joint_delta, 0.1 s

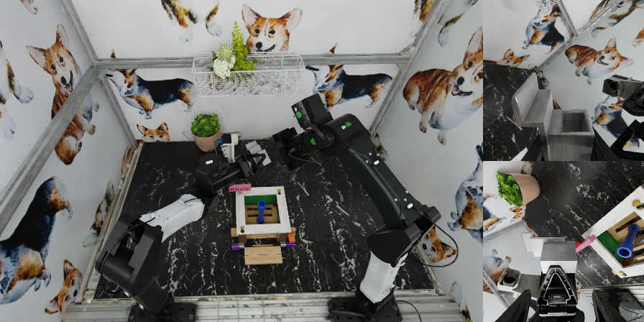R joints 30 104 125 -73 -17 89, 355 -43 335, 37 54 -76, -67 -41 -62, 63. L joints -28 93 56 37 29 -51, 387 -5 290, 53 -85 0, -54 -34 77, 39. Camera -130 61 891, 64 -1 -76, -3 -100 -1

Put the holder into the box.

R503503504508518509501 L499500500504501500461
